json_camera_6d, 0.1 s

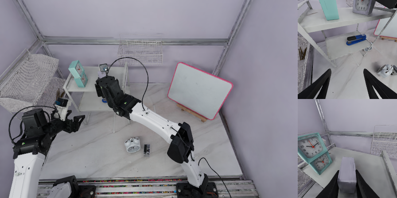R -221 -98 726, -45 -59 67, 89 -28 35, 32. L -346 75 712, 31 -33 89, 93 28 -22, 75. Camera 879, 1 -64 -77
{"right": {"position": [-0.221, -0.098, 0.726], "rotation": [0.025, -0.755, -0.655, 0.893, -0.278, 0.354], "gripper": 0.032}, "left": {"position": [-0.346, 0.075, 0.712], "rotation": [0.182, -0.901, -0.394, 0.934, 0.284, -0.218], "gripper": 0.075}}

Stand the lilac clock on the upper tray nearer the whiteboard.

{"right": {"position": [-0.217, -0.098, 0.726], "rotation": [0.022, -0.755, -0.655, 0.901, -0.269, 0.341], "gripper": 0.000}, "left": {"position": [-0.346, 0.075, 0.712], "rotation": [0.182, -0.900, -0.395, 0.933, 0.285, -0.219], "gripper": 0.076}}
